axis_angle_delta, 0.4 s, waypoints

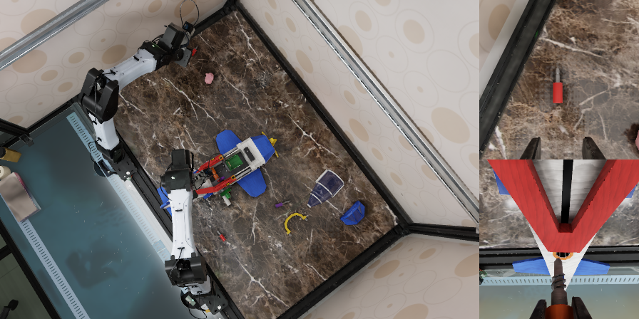R 135 16 162, -25 3 -97, -6 -100 -2, 20. L 455 465 92, 46 22 -86, 39 -92 -2, 32. Camera 262 -157 1346, 9 12 -99, 81 -59 0

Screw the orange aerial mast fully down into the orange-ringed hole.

right position: -0.1 -0.4 0.0; rotation: -0.34 0.14 -0.93 1.0; gripper: 0.0
left position: 0.0 0.0 0.0; rotation: 0.96 0.15 0.23 0.1; gripper: 3.1
